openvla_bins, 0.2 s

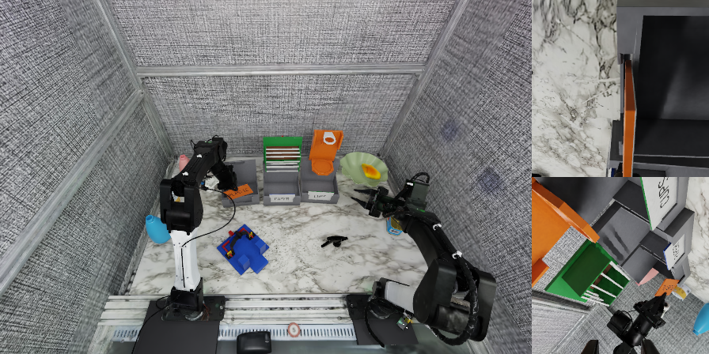R 330 66 804, -64 -25 73, -32 95 4, 24. L -129 48 932, 37 59 72, -10 -74 66, 4. Camera 856, -2 -66 -75

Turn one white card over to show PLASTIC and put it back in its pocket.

128 128 128 128 128 128 68 124 129 128 127 125 128 0
